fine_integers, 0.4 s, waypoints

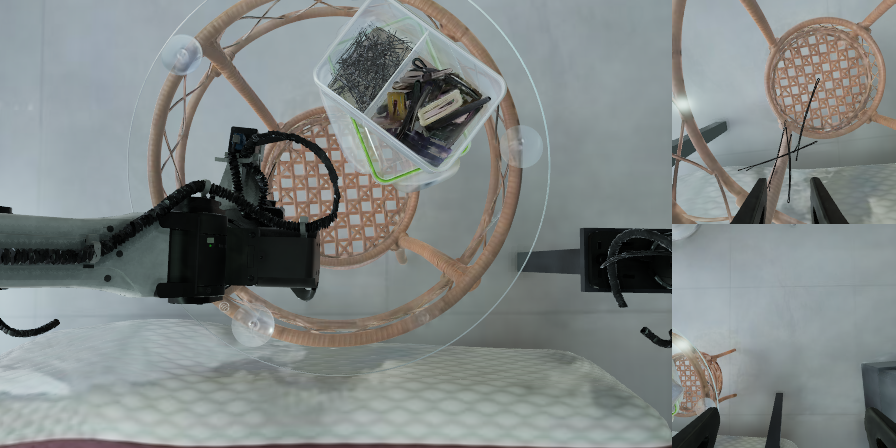R 271 -442 318, 48 0 -88, 1 -100 0, 94. L 52 121 20, 33 -4 -94, -10 -99 1, 28. Camera -9 4 704, 7 2 -100, 1 -100 -2
27117,-44186,31758,-30424,-156,-7805,9400,5244,12099,1980,30692,-1570,5270,2843

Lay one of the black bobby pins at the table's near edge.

27114,-44185,31762,-30423,-155,-7806,9400,5642,11133,2612,30471,-1211,5239,2890
